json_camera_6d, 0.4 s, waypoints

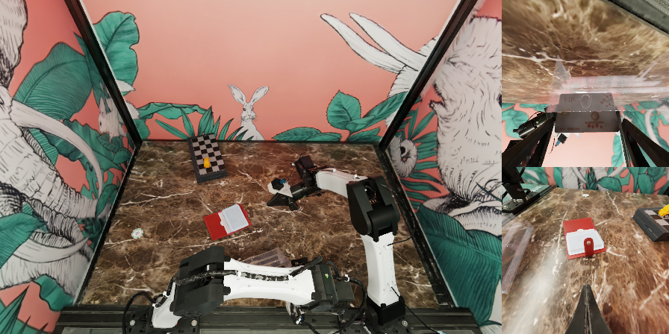R 72 137 952, -86 45 27, -20 -75 63, 0. L 80 296 739, -25 4 97, -94 24 -25, 92. Camera 878, 2 -63 -77
{"right": {"position": [0.072, 0.137, 0.952], "rotation": [-0.479, -0.483, -0.733, -0.198, -0.754, 0.626], "gripper": 0.000}, "left": {"position": [0.080, 0.296, 0.739], "rotation": [0.246, 0.969, 0.021, -0.937, 0.244, -0.250], "gripper": 0.092}}

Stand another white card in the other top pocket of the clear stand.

{"right": {"position": [0.072, 0.138, 0.952], "rotation": [-0.479, -0.481, -0.734, -0.200, -0.755, 0.625], "gripper": 0.000}, "left": {"position": [0.075, 0.260, 0.707], "rotation": [0.345, 0.920, -0.186, -0.919, 0.291, -0.264], "gripper": 0.093}}
